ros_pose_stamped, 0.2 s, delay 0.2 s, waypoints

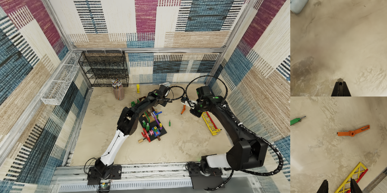R 321 -272 185, 38 3 -92, 77 -57 30, 32. L 482 -104 80, 46 -36 -81, -64 -77 -2, 5. Camera -111 61 889, 62 -2 -78, -3 -100 0
right_pose: {position: {x: 0.3212, y: -0.2719, z: 0.1846}, orientation: {x: 0.867, y: 0.459, z: 0.180, w: 0.076}}
right_gripper: {position: 0.0318}
left_pose: {position: {x: 0.4821, y: -0.1042, z: 0.0800}, orientation: {x: 0.894, y: -0.323, z: 0.295, w: 0.097}}
left_gripper: {position: 0.0051}

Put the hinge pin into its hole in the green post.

right_pose: {position: {x: 0.3214, y: -0.2713, z: 0.1848}, orientation: {x: 0.868, y: 0.457, z: 0.181, w: 0.076}}
right_gripper: {position: 0.0321}
left_pose: {position: {x: 0.4799, y: -0.1063, z: 0.0867}, orientation: {x: 0.892, y: -0.324, z: 0.300, w: 0.098}}
left_gripper: {position: 0.0000}
